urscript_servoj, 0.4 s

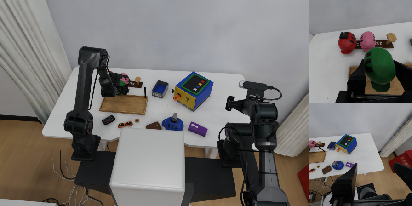R joints -2 2 -26 -7 70 9, 96 -332 353, 74 -11 -66, -16 -99 -1, 100. L joints -9 136 -47 -9 -46 7, 444 245 82, 78 -4 -63, -11 -99 -7, 73. Camera -478 -11 983, 67 3 -74, 5 -100 0
servoj([-0.0348, 0.0341, -0.4489, -0.1192, 1.2132, 0.1639]) # right
rq_move(0) # right
servoj([-0.1495, 2.3747, -0.8125, -0.1557, -0.8043, 0.1304]) # left
rq_move(69) # left

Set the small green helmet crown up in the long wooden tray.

servoj([-0.0301, 2.4350, -0.6533, -0.0202, -1.0149, 0.0466]) # left
rq_move(173) # left
